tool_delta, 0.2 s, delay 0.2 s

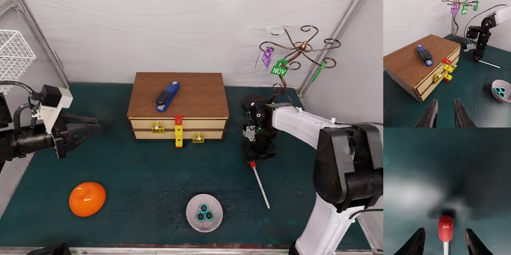R 248 660 359, 1 100 -6, 99 0 17, 49. L -227 398 306, 77 31 55, 59 -2 -81, 20. Camera 688, 3 79 61, 100 -3 0

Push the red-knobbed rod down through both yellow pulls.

R497500518500494500501 L500500500500500500501
